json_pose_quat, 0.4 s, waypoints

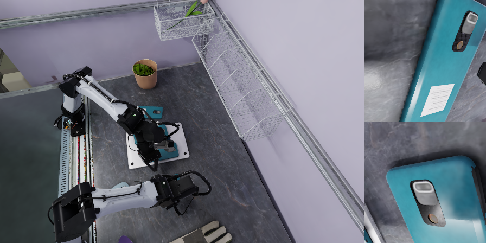R 373 -162 48, 10 54 -84, -30 -79 -54, 0. L 332 -92 64, 10 -58 -81, 31 -76 58, 0. Camera 352 -465 929, 15 55 -82, 97 -26 0
{"right": {"position": [0.373, -0.162, 0.048], "rotation": [0.284, -0.945, 0.161, -0.004], "gripper": 0.000}, "left": {"position": [0.332, -0.092, 0.064], "rotation": [0.308, 0.937, 0.164, 0.001], "gripper": 0.000}}

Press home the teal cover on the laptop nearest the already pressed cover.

{"right": {"position": [0.398, -0.042, 0.069], "rotation": [0.304, -0.940, 0.152, -0.016]}, "left": {"position": [0.337, 0.014, 0.057], "rotation": [0.306, 0.940, 0.151, 0.003]}}
